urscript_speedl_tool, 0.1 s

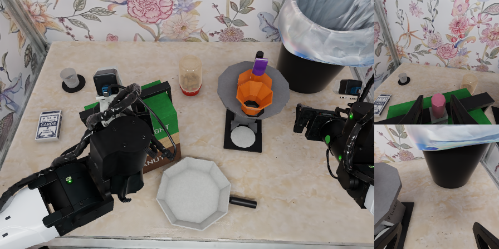R 313 552 361, 3 45 89, 99 10 -8, 95. L -133 401 304, -18 13 98, 98 1 18, 37. Camera 710, -2 86 51, 100 2 0

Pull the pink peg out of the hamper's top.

speedl(in_tool([0.000, 0.000, 0.000, 0.00, 0.00, 0.00]), a=5) # right
rq_move(0) # right
speedl(in_tool([0.000, 0.000, 0.000, 0.00, -0.03, 0.00]), a=5) # left
rq_move(172) # left
